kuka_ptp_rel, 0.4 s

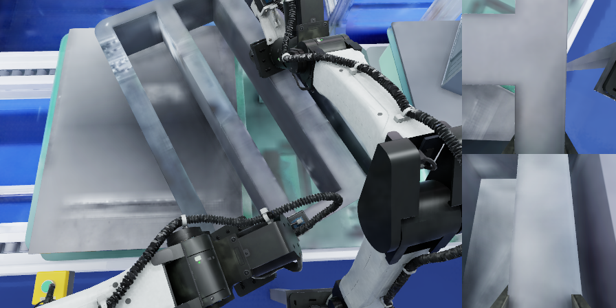R joints 11 113 89 -23 -10 -11, 519 -102 143, 62 29 -72, 43 -90 0, 44. L joints -70 77 56 -45 -4 -5, 114 -59 126, 20 -36 -91, -90 -44 -2, 30. Camera 62 0 713, 36 -4 -93, -4 -100 2

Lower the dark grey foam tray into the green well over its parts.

R: PTP_REL {A1 -6.10, A2 -2.96, A3 -4.07, A4 0.90, A5 -0.85, A6 -0.82}
R: GRIP(0.0)
L: PTP_REL {A1 -0.34, A2 4.19, A3 3.66, A4 0.54, A5 1.92, A6 4.07}
L: GRIP(0.0)
